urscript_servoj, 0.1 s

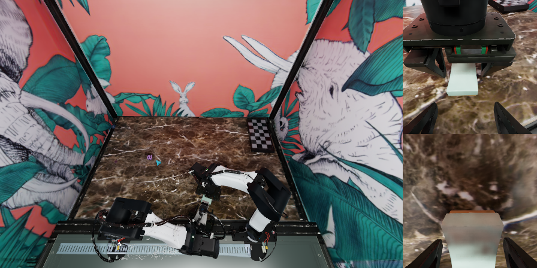R joints 52 93 54 -50 -1 70, 160 -95 24, -2 1 -100, -31 -95 0, 70. L joints -100 113 59 -18 -64 -70, 87 -78 51, 86 -29 -43, -32 -95 -1, 70. Camera -132 -54 874, 64 0 -77, 1 -100 1
servoj([0.9097, 1.6316, 0.9354, -0.8722, -0.0096, 1.2245]) # right
rq_move(69) # right
servoj([-1.7474, 1.9778, 1.0317, -0.3149, -1.1233, -1.2209]) # left
rq_move(70) # left

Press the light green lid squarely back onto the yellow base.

servoj([0.9039, 1.5971, 0.9946, -0.9694, 0.0084, 1.2200]) # right
rq_move(66) # right
rq_move(71) # left
